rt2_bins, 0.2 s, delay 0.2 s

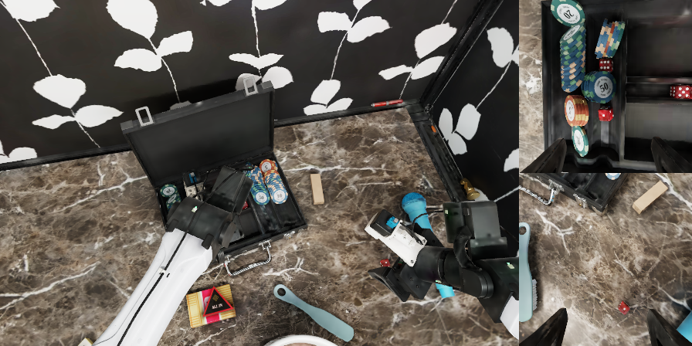R 340 -273 111, 41 35 -84, 64 -77 -1, 76. L 470 54 69, 35 16 -92, 19 -98 -9, 80. Camera 211 -9 766, 47 -9 -88, -19 -98 0

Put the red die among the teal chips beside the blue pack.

0 128 128 128 128 128 128 45 128 128 127 128 127 130 144
